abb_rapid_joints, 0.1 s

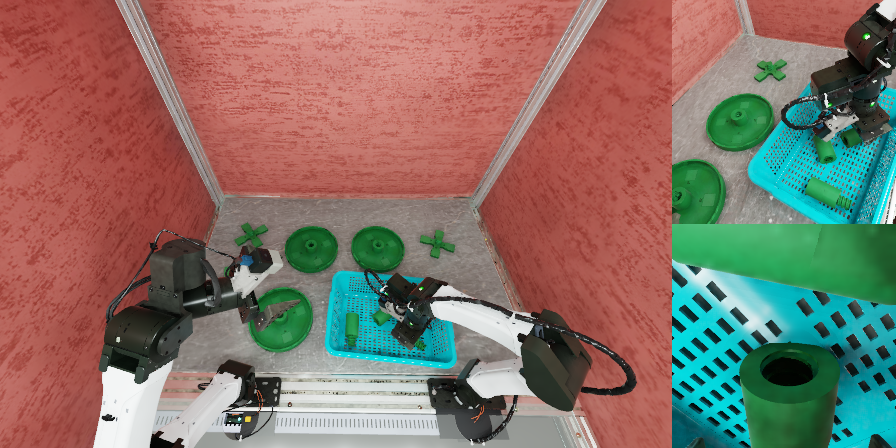R joints 44 81 48 -60 0 -5, 148 -166 49, -4 -4 -100, 75 -67 0, 77. L joints -15 48 86 -71 41 32, 137 156 400, 45 -80 -41, -89 -43 -14, 97. Camera -110 55 878, 63 0 -77, 0 -100 0
T_ROB_R: MoveAbsJ [43.8,80.5,47.7,-59.7,-0.4,-5.0], vmax, fine, tool0;
T_ROB_R: g_MoveTo 76.8;
T_ROB_L: MoveAbsJ [-15.2,47.9,86.1,-70.6,41.5,31.8], vmax, fine, tool0;
T_ROB_L: g_MoveTo 97.0;

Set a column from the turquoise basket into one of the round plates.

T_ROB_R: MoveAbsJ [43.7,82.9,43.9,-50.4,-0.6,-5.6], vmax, fine, tool0;
T_ROB_R: g_MoveTo 76.0;
